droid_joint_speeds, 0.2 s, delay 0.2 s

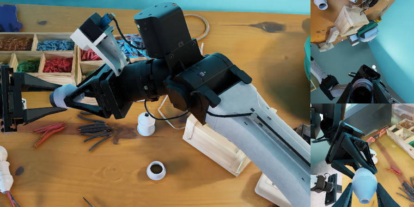R joints 38 122 122 -35 -45 2, 375 129 284, 3 91 -42, 87 -23 -44, 38. L joints 1 92 76 -33 67 -106, 378 162 268, 28 -91 -30, 89 12 45, 32. Camera 30 18 792, 55 -3 -84, 1 -100 4

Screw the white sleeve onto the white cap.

[-0.02, -0.03, -0.15, 0.23, -0.11, 1.90, 0.71, 0.00, 0.00, -0.03, 0.09, 0.01, -0.03, 0.70]
